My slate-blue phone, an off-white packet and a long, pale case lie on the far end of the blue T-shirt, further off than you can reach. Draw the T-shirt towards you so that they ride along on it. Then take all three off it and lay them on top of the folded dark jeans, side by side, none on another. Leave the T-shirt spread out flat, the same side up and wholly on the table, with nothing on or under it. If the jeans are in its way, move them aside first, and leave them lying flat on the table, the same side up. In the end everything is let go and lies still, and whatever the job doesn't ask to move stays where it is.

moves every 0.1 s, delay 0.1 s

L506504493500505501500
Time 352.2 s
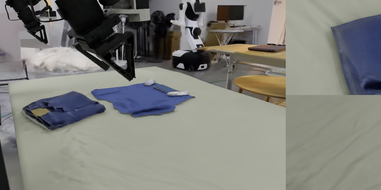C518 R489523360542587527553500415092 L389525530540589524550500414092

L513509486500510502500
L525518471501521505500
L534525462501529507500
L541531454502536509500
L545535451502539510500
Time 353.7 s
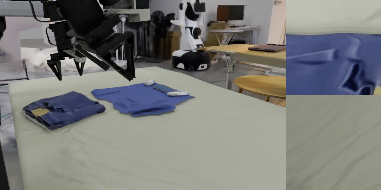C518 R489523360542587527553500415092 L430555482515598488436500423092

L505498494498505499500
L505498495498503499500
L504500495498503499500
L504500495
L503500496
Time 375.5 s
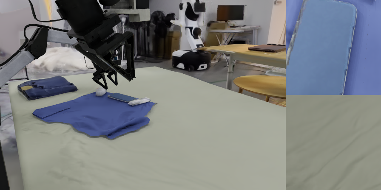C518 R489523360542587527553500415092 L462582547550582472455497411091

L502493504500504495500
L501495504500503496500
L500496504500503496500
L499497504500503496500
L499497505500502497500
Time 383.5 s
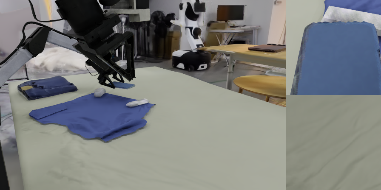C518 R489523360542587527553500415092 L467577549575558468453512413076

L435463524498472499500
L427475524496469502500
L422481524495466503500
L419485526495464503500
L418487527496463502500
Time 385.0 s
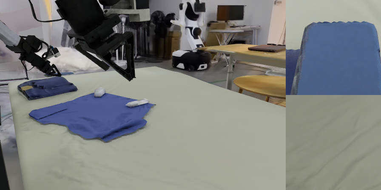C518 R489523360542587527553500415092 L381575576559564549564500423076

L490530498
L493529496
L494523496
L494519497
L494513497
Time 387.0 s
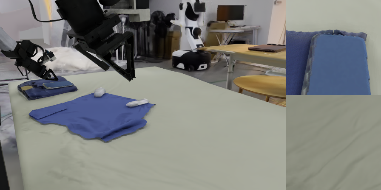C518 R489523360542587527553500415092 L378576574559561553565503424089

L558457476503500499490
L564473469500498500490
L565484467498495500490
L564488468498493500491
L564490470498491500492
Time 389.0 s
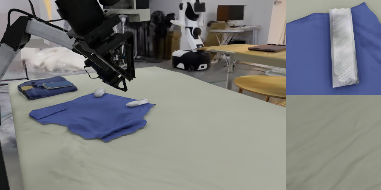C518 R489523360542587527553500415092 L477575512552575542560503420067

L508501495501497498500
L507502495
L507502495
L507502494
L505502495
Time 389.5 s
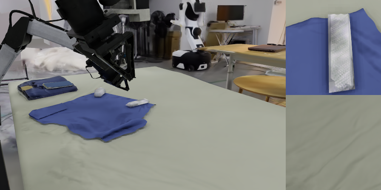C518 R489523360542587527553500415092 L478575512552574543562502421067

L503502497
hold
hold
hold
hold
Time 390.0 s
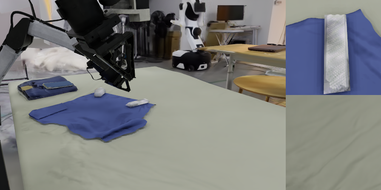C518 R489523360542587527553500415092 L479575511552573544563502422067

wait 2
L505506504
L510512508499500501500
L516522515498499502500
L520529519498499503500
L519532524498499503500
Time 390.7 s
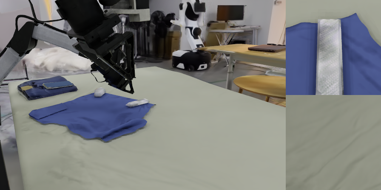C518 R489523360542587527553500415092 L484579512552573544563502422067

L517531526498499503500
L514527522498500502495
L512524517498501501495
L509522512499502501494
L508521511499502501494
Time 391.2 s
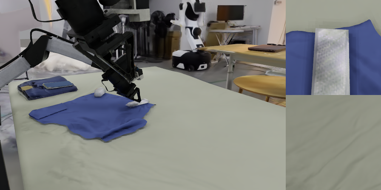C518 R489523360542587527553500415092 L491591519549575544565502424061

L506518509499502501494
L504516509499502501495
L502509508
L500506507
L499506507499502501495
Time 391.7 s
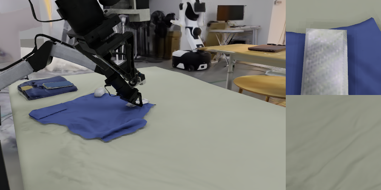C518 R489523360542587527553500415092 L494597520550575544565502424053

L498506507499501501495
L498506507499501502494
L498506506499501502494
L498506505499501501494
L497506503499501502494
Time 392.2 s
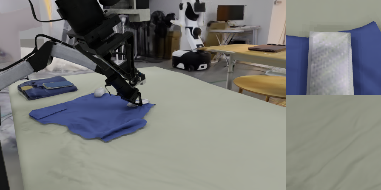C518 R489523360542587527553500415092 L494597521550575544565501424043

L497506502500501502494
L497505500500501502494
L497506499500500501494
L498505499500500501494
L497505499499500501495
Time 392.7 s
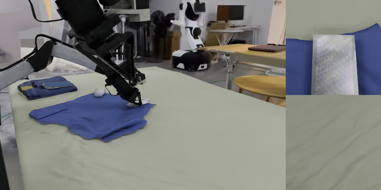C518 R489523360542587527553500415092 L494597522551575543564501423036

L497505498499500501495
L498496499500500500507
L500486499500500498500
L501471500501500496500
L502456500501500493500
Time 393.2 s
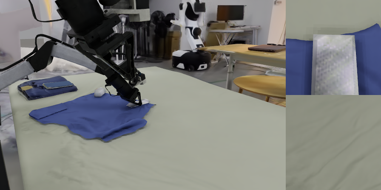C518 R489523360542587527553500415092 L494597522551575543564501423036

L503437500502500490500
L506418500503500486500
L509411501504500484500
L509409502504500484500
L507426501503499486500
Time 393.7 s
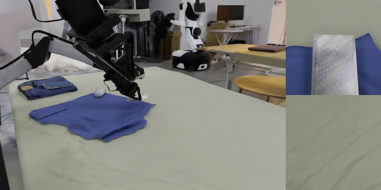C518 R489523360542587527553500415092 L494588521554572543563499423036

L505442501503499489500
L505451501503499491500
L504452501503499491500
L505452501503499491500
L504452501502499491500
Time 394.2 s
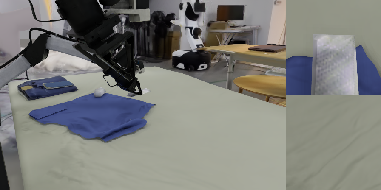C518 R489523360542587527553500415092 L495583522556571543563497422036

L504454501502499491500
L504460501502499492500
L503474501502499495500
L503490500
L501503499
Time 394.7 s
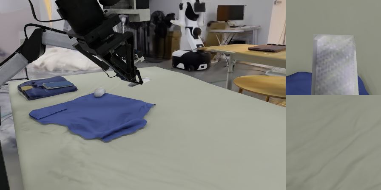C518 R489523360542587527553500415092 L496571522561565545563494423036

L500507499
L500507499
L500507499
L500507500
L500506500
L500506500
L500506500
L500506500
L500506500
L494505503
L488504506
L470502514
L454490523499501502500
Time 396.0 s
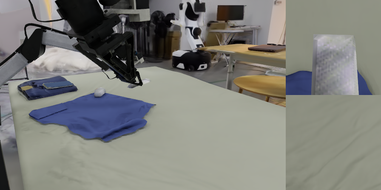C518 R489523360542587527553500415092 L494575522560566545564495423036

L439472535
L433462541500501498500
L427467540
L427478536499503501500
L426490533498504503500
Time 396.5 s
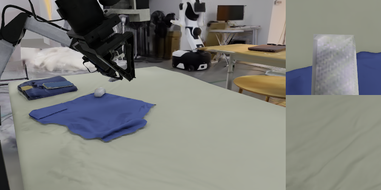C518 R489523360542587527553500415092 L465568540557567547566497425036

L427494532498505502500
L427496531499506502500
L427497530499506501500
L428498529499507501500
L429500528499507501500
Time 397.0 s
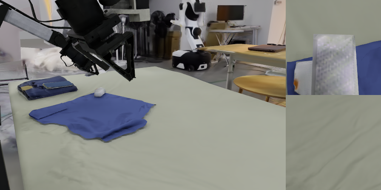C518 R489523360542587527553500415092 L436567556553571547568499426036

L430501527499508501500
L430502525499509501500
L430503524498509501500
L432504523498509501500
L434503522499510501500
